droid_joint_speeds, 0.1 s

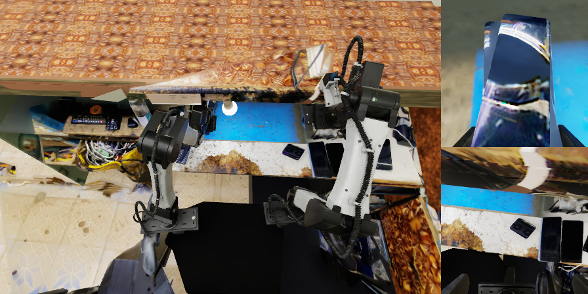R joints -21 64 92 -91 -10 -18, 199 -272 314, 48 1 -88, 1 -100 -1, 94. L joints -21 113 46 32 -7 -5, 445 80 23, 80 -17 -58, -22 -98 0, 71. Camera -169 43 875, 47 -2 -88, -7 -100 -1

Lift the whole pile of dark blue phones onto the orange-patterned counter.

[0.00, 0.00, 0.00, 0.00, 0.00, 0.00, 0.00, 0.00, -0.01, -0.01, -0.01, -0.01, -0.01, 0.67]
